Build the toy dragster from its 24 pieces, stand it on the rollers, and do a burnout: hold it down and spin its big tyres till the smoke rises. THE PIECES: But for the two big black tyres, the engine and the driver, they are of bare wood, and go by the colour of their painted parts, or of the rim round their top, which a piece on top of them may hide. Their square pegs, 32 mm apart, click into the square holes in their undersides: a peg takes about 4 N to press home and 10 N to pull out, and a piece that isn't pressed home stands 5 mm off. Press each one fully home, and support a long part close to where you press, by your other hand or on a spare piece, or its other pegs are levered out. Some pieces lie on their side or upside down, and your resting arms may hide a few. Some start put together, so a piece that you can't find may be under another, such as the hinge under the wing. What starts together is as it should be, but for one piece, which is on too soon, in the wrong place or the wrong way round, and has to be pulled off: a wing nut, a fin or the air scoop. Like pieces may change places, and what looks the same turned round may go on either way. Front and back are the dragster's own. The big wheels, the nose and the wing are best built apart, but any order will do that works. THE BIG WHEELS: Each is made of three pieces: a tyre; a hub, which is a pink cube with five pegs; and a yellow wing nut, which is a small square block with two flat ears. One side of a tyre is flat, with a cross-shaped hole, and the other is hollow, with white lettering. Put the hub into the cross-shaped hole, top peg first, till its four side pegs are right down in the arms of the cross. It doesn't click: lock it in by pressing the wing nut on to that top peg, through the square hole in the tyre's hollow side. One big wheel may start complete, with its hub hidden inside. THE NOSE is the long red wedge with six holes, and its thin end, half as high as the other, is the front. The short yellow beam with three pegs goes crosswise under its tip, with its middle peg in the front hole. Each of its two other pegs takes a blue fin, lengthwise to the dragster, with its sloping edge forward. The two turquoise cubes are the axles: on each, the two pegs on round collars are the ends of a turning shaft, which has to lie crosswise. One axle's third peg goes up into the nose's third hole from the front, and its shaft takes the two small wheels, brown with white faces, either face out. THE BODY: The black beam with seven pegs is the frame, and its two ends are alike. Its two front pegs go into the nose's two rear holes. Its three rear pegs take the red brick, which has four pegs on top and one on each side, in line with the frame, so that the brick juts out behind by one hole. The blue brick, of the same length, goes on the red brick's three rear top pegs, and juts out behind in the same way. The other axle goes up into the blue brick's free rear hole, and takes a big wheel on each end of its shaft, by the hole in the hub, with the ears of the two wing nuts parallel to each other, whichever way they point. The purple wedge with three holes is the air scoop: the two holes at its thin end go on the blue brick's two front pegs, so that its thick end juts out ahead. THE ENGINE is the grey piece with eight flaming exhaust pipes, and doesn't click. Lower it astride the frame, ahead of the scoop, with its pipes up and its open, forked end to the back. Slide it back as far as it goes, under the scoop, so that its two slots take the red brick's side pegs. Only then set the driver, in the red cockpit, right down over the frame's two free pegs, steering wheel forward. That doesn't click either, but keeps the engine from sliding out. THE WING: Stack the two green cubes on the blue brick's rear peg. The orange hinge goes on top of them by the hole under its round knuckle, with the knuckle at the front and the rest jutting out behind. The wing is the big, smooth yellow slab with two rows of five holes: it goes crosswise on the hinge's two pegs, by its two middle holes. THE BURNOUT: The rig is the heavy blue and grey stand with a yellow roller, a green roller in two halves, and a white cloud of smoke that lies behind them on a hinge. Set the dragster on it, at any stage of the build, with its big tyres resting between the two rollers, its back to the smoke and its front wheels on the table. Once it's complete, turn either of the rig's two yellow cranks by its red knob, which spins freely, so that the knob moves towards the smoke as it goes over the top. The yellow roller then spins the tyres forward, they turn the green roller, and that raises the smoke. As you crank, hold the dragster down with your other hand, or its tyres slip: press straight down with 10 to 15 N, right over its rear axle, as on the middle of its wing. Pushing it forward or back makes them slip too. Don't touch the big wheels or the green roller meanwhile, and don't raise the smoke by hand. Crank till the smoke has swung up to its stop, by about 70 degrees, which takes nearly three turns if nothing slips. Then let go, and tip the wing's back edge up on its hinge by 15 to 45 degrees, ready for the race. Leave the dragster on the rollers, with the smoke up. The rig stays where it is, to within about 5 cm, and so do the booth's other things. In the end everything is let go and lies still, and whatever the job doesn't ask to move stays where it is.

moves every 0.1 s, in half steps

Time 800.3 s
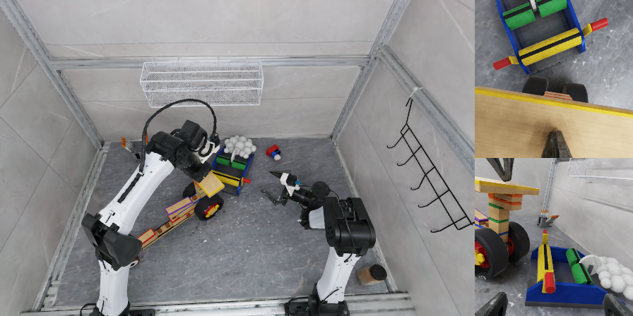C552 R529691369410496542542479588079 L475673364524592531578501437000

L502472502508500494500
L502476502508500494500
L502474502508500494500
L502476502508500496500
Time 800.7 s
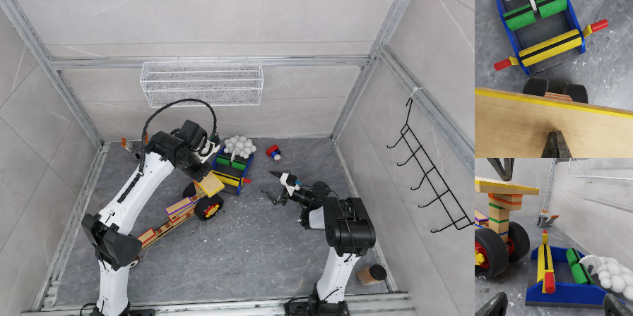C552 R529691369410496542542479588079 L475673364524592531578501437000

L502474502506500496500
L502474502506500496500
L500476502506500494500
L500484500
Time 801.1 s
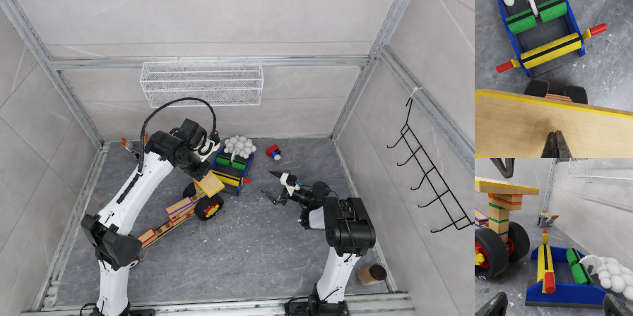C552 R529691369410496542542479588079 L475672365525591533578501437000

L500486498
L502484498
L502484498
L500484498
L500484498
L500484498
L502484498
L502484498
L502484498
L479476483504508496514
L457466468504514494508
